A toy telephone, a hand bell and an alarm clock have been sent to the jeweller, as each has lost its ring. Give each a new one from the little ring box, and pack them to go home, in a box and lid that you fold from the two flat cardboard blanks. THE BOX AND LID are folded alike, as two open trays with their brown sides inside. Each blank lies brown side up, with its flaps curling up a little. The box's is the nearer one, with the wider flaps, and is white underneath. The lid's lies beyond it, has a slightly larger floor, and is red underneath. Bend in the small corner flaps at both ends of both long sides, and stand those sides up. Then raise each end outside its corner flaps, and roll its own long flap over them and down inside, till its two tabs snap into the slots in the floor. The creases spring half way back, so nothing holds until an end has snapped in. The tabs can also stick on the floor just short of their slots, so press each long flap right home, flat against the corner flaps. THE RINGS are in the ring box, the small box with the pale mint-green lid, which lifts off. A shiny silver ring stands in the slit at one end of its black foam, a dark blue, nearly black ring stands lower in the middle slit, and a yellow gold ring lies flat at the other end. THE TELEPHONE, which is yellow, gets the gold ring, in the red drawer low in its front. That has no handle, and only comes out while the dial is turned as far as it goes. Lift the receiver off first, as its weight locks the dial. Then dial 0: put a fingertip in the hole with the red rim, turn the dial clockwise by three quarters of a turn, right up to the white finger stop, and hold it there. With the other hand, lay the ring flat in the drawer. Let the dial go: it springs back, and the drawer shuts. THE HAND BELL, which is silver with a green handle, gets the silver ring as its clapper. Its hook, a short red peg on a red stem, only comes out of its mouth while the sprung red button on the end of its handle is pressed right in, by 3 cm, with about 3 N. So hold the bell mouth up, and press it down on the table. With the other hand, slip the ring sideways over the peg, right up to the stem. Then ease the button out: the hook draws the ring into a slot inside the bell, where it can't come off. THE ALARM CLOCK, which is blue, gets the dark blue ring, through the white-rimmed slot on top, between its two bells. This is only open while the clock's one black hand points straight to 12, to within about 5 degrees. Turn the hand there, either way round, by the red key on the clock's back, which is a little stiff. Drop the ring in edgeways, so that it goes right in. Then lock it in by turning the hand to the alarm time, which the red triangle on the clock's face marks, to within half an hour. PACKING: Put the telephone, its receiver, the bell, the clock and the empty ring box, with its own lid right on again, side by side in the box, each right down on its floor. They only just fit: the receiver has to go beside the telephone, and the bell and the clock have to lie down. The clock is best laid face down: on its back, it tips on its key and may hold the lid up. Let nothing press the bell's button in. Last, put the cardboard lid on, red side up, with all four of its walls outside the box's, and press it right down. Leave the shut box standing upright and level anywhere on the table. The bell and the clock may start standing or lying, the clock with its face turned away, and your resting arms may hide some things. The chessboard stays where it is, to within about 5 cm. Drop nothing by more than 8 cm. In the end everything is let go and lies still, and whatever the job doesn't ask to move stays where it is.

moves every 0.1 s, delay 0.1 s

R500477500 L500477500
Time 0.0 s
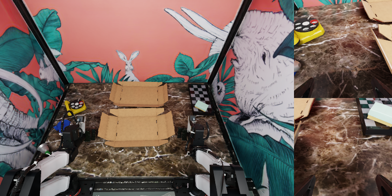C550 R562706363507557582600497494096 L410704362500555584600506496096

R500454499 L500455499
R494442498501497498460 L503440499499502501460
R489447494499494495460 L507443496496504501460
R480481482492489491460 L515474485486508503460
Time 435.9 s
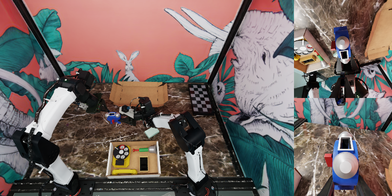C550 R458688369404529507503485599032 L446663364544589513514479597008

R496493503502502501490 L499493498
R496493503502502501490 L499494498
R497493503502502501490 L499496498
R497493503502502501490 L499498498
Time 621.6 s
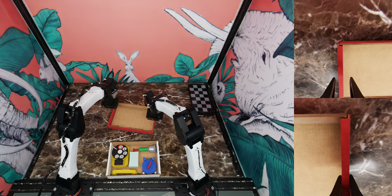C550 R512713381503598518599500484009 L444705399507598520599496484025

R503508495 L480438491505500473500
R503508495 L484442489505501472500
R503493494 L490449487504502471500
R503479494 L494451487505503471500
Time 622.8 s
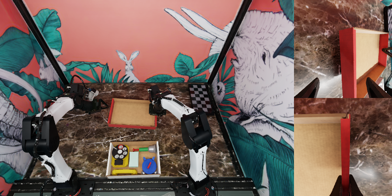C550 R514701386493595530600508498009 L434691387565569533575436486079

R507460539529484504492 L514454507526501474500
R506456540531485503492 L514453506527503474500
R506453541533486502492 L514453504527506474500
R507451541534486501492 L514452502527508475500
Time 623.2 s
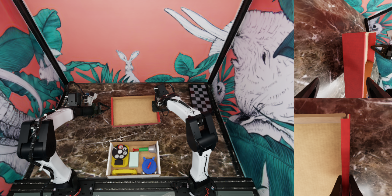C550 R516698394485587546598509515009 L437691386577548543560423479079

R507450541534488500492 L514451501528511476500
R507449540534489499492 L513454499527513478500
R506453532528492500492 L510460500522511483500
R505458522522495501492 L510464496521513486500
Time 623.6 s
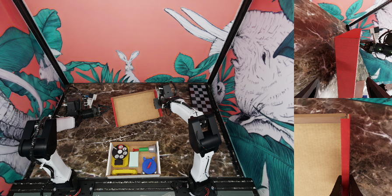C550 R517693403478575562596503529009 L441688385587523544541417462079

R504462515516498502492 L510465492522516487500
R504465510513500502492 L508469493519513490500
R505468508511501502492 L506477493515510494500
R505469507510501502492 L504479495512507496500
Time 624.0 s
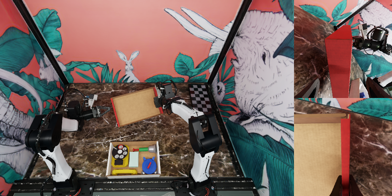C550 R517691406476570567594500533009 L444686384593507537527418449079

R506470507509501502492 L503483497511505498500
R506471506509502502492 L502490498508504498500
R506471506509502503492 L501492498507504499500
R506471506509502503492 L501493498506504499500
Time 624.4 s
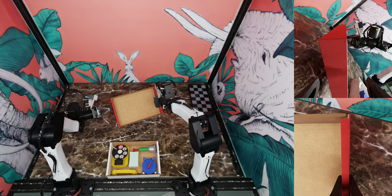C550 R517691406476570568594500534009 L444685383594504535524420444079

R506471506509502503492 L501492499506503499500
R506471506508502503492 L501490499506503499500
R506470506508502503492 L501488499505502499500
R505473506508502502492 L501486500505502499500
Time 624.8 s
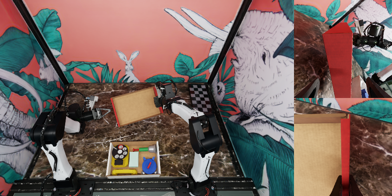C550 R517689406476569568594500534009 L444688383594502533522421443079

R504479506506502502492 L501485500505502499500
R504482505506502502492 L500486501505502500500
R504482505506501502492 L500487501504502500500
R504482505505501502492 L500487501504502500500
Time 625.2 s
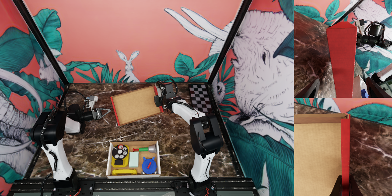C550 R517688407476567570594500533009 L444687382594502533522421442079

R504483505505501501492 L500487501504502500500
R505483504505502501492 L500487501504502500500
R505483504505502501492 L501487501504502500500
R505483504505502501492 L501487501504501500500
R505483504505502501492 L500487501504501500500
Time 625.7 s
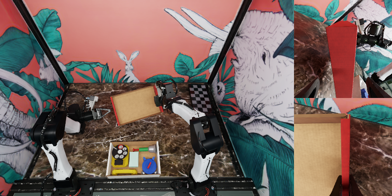C550 R517688407475567570594500534009 L445687382595502532521421442079

R505483505505502501492 L500487502504501500500
R505484504505502501492 L500487502504501500500
R504488504504502501492 L500487502504501500500
R503492504503501501492 L500487502504501500500
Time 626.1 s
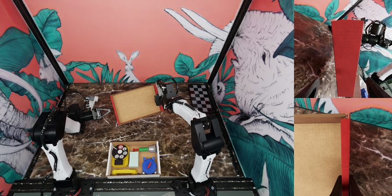C550 R517685407475565571594500533009 L445687382595502532521421442079

R503495503 L500487502504501500500
R503495503 L500487502504501500500
R503495502 L500489502504500500500
R502496502 L500491501
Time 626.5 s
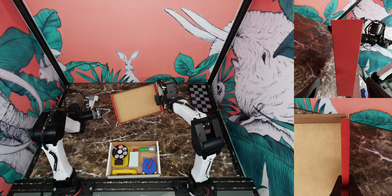C550 R518684407475565572594500533009 L445686382595501532521422441079

R502496502 L500492500
R502496502 L500492500
R502496502 L500492500
R502496502 L500492500
R502496501 L500492500
R502497501 L500493500
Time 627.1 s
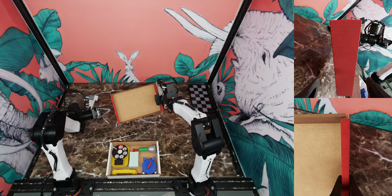C550 R518684408475564572594500533009 L445686382595501532521422440079

R501497500 L500496501
hold
hold
hold
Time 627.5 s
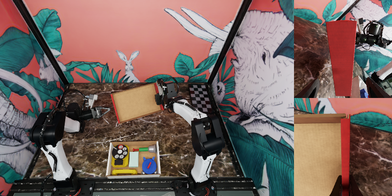C550 R518683408475564573594500533009 L445684382595500532521424439079

L506501503499500500490
L513501505500500500490
L512500505500500500495
L515502506
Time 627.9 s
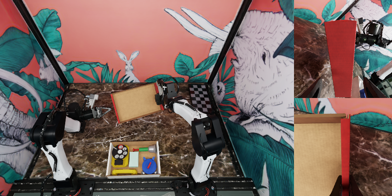C550 R518683408475564573594500533009 L446683382595500531520424438070

L513504507
L513504507
L510506506497498500500
L508508506497498500500
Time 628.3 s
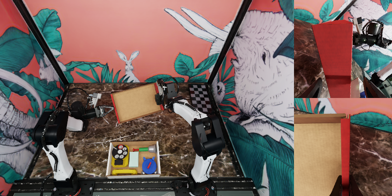C550 R518683408475564573594500533009 L450682383595500530520425436070

L508508506497498500500
L509508506497499500500
L510509506497499500500
L510510507496499500500
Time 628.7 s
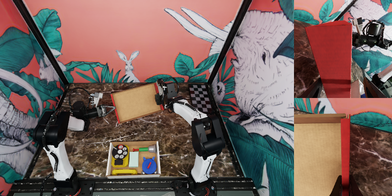C550 R518683408475564573594500533009 L453682384595499530520426436070

L507511506496498500460
L504512505495499500460
L502513504495499500460
R500504500 L503512501496501500460
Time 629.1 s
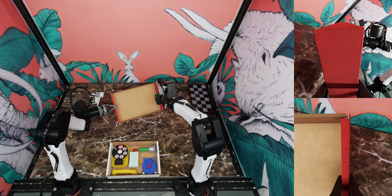C550 R518682408475563573594500533009 L454681386594499533522426437043

R500503500 L503512501496501500460
R500503500 L503512501496501500460
R500503500 L503512501496501500490
R500503500 L503512501496501500490
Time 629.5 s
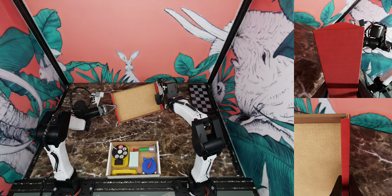C550 R518683408475563573594500533009 L454681386594499533522426437043

R500503500 L503511500496501500490
R499503500 L502510499496500501490
R499502500 L501507499
L501506499
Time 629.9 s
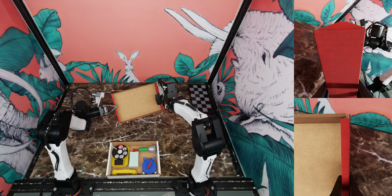C550 R519683408475563573595499533009 L454683386595499532521425438043

L501506499
L501506499
L501505499
L500504499
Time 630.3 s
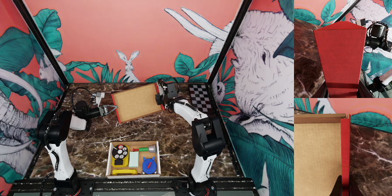C550 R519683408476564573594499533009 L455683386595500532521424438043

L500502499
hold
hold
R499500502
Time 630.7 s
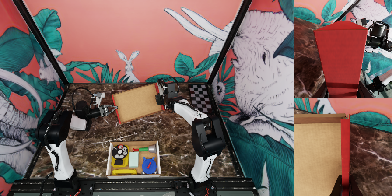C550 R519683408476564573594498533009 L455684386595501532521423439043

R499500502
R499500502
R499499502
R499500502500501501518
R499499502500501501518
R499499502500501501515
L499494501503500499490
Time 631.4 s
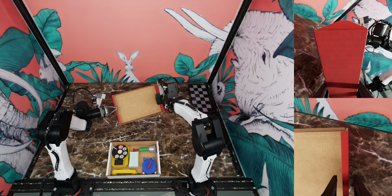C550 R519683408476563574595500531025 L455686385595502532522422441043

R501503500 L499492502505500499490
R501503499499498497500 L499492502505500499490
R501503499499498497500 L499492502504500499490
R500503499499498497500 L499492502504500499490
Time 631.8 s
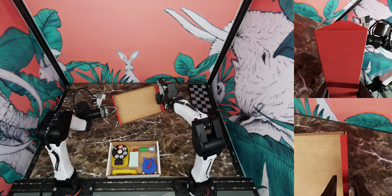C550 R519682409475562574595502530026 L455686385595503532522421442043

R504494487499498497500 L499492502504500499490
R508485476499498497500 L499492502504500499490
R510480471499498497500 L499492502504500499490
R510478462497499496500 L499493502504500499490
R509483456495499496500 L499494502503500499490
R509496458492499495500 L499496502
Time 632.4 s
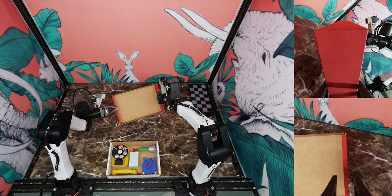C550 R521673403475559577595502530026 L455685385595502532522423440043

R505509453488501494500 L499497502
R500517450485502494500 L499498502
R499523443483503493500 L499498502
R502522441483505493500 L492495500501498500490
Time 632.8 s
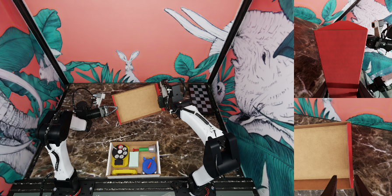C550 R520670391475563573595504529026 L455685385595501532522424439043

R505520442483506492500 L485491498501496500490
R506520442483507492500 L480487496502495501490
R509519457486505492500 L483486497502496501490
R510521455486505492500 L483483497504496501490
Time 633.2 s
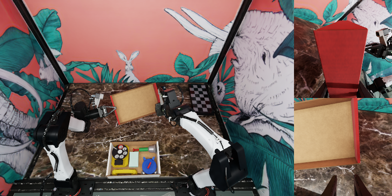C550 R517672376477571567596507525026 L452683385594501535523424439043

R510521453486506491500 L483485494503496501490
R507520444485505491500 L479484492503495501490
R509516456488504492500 L483487494502496501490
R513516456487505491500 L484483494504496502490
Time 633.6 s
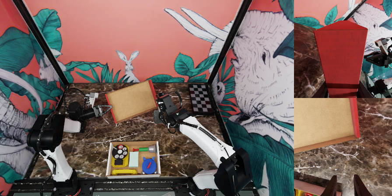C550 R515674365480577560597508521026 L447678384592500540527427438043

R513518453486506490500 L484481492504496502490
R510519445484505490500 L480477489505495502490
R512516456488504491500 L484482492504496502490
R516516456488505490500 L484494494500496501490
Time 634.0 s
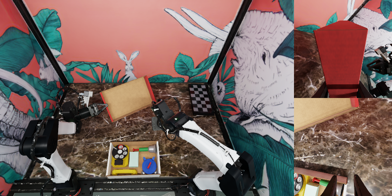C550 R513676353483583553598509517026 L442671382590499545532431435043

R516517453487506489500 L484505496496496501490
R513517445486505489500 L479511496494495501490
R516514457488504489500 L484506496496497501490
R519513458489505489500 L491502496
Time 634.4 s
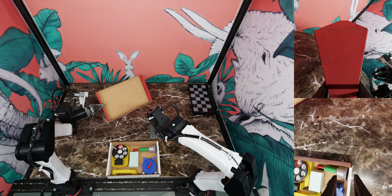C550 R511679341485588545599510513026 L437672381587501549536430438043

R519513456488506489500 L498500496
R516513447487505489500 L499500496
R518511459490504489500 L499499496
R520514461490505489500 L499499496
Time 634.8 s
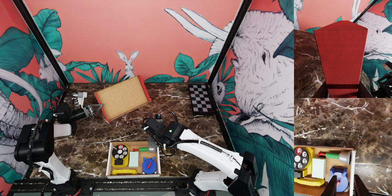C550 R510681330488592537599510508026 L436672381587501550536429439043

R520518462490505489500 L499499496
R518520459490503489500 L499499496
R520525469492502489500 L499499496
R520525480494502490500 L499499497
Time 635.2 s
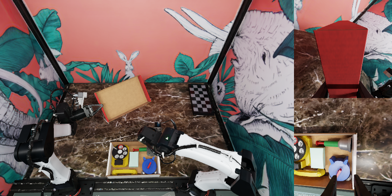C550 R510684321491595531600508503026 L436672381587501550536429439043

R520525488496501491500 L499499498
R515520492498499493500
R513517493499497493500
R512514493499497494500
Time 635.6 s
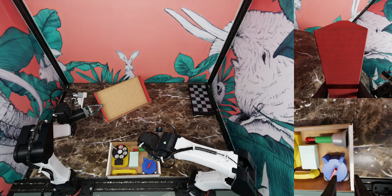C550 R512691317495596528600505498026 L436672380587502549536429439043

R512513494499496493500
R513512494499496493500
R514512494498496493500
R514512493498496492500
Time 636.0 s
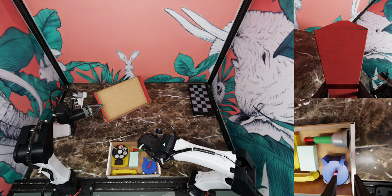C550 R511694317494596528600507498026 L435672380587502549536429439043

R515510493498496492500
R515507493498496492500
R515506493498496492500
R516506493498496491500
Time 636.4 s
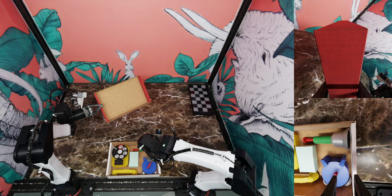C550 R511695317493596528600507498026 L435672380587502549536429439043

R516506493498496491500
R516506493498496491500
R516506493498496491500
R517506493498496491500
R517506493498496491500
R517506493498496491500
R517506493498496491500
R517506493498496491500
R515504494498496492500
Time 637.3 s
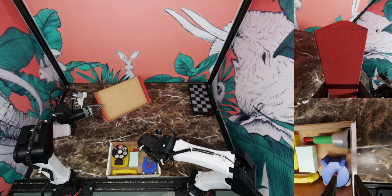C550 R511696317494596528600507498026 L435672380587502549536429439043

R512502495499497493500
R509501497500497495500
R507500498500498496500
R506500499500498496500
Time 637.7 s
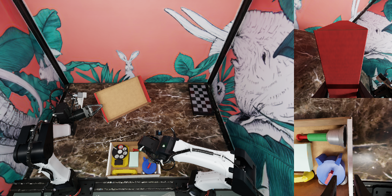C550 R513697316497596526600504499026 L435672380587502549536429439043

R506500499500499497500
R506500500500499497500
R505500500501499497500
R505500500500499497500
R505500500501499497500
R505500500501499497500
R505500500501499497500
R506500500500499497500
R506500500500499497500
R505500500501499497500
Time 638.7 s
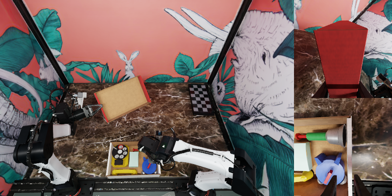C550 R513697316497596526600503500026 L435672380587502549536429439043

R505500501
R504500501
R506499501
R507499502
R506499501
R504500501
R504500501
